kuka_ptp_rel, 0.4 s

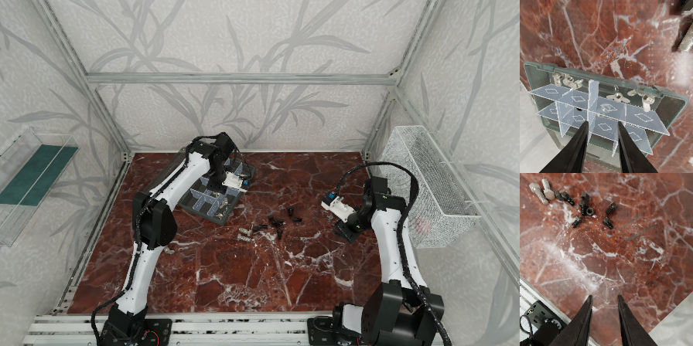R joints -14 75 65 -68 -19 -55, 258 -310 154, 27 27 -93, 69 -72 -1, 31. L joints -27 137 135 -75 1 80, 459 72 104, 18 -11 -98, -94 27 -21, 35. Camera -118 -62 888, 64 0 -77, 0 -100 0

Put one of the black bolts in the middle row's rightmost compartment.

R: GRIP(30.8)
L: PTP_REL {A1 -5.36, A2 -1.68, A3 -2.72, A4 0.17, A5 -0.49, A6 -9.98}
L: GRIP(36.2)
